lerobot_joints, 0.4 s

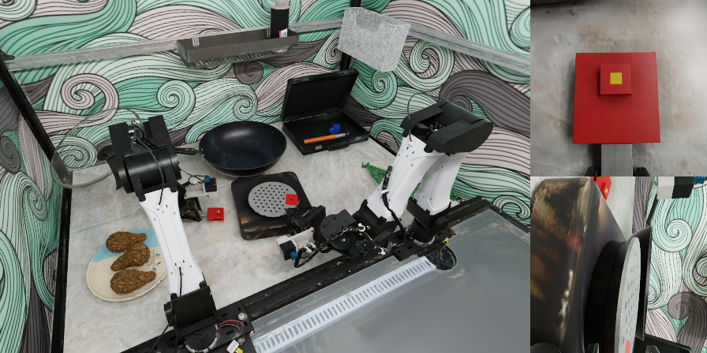R joints 89 101 27 40 64 -58, 159 11 86, 91 35 -22, 21 6 98, 26. L joints -1 119 78 -58 26 108, 339 222 16, -14 -45 -88, -95 30 0, 22. Camera -291 292 665, 70 -32 -64, -42 -91 -1
{"right_j1.pos": 89.3, "right_j2.pos": 101.4, "right_j3.pos": 27.1, "right_j4.pos": 40.5, "right_j5.pos": 64.5, "right_j6.pos": -57.6, "right_grip.pos": 28, "left_j1.pos": -1.1, "left_j2.pos": 119.1, "left_j3.pos": 78.0, "left_j4.pos": -57.6, "left_j5.pos": 26.2, "left_j6.pos": 108.5, "left_grip.pos": 24}

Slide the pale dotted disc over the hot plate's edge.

{"right_j1.pos": 84.1, "right_j2.pos": 106.1, "right_j3.pos": 28.1, "right_j4.pos": 52.6, "right_j5.pos": 56.2, "right_j6.pos": -67.0, "right_grip.pos": 28, "left_j1.pos": -1.1, "left_j2.pos": 119.1, "left_j3.pos": 78.0, "left_j4.pos": -57.6, "left_j5.pos": 26.2, "left_j6.pos": 108.5, "left_grip.pos": 0}
